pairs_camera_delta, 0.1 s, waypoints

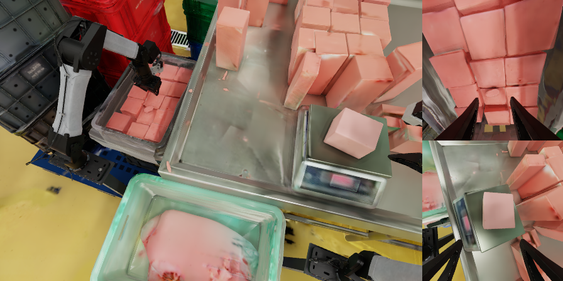R 426 -2 506, -39 -3 92, 52 -83 19, 94. L -274 -227 1053, 0 39 92, 91 39 -16, 54. Camera 705, 0 -43 -90

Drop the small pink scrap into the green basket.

R: position x=+0 y=+0 z=+0 rotation rx=+0.2 ry=-0.3 rz=-0.2 grip=+1 | L: position x=-10 y=+2 z=-7 rotation rx=+4.1 ry=+7.7 rz=+15.0 grip=+1
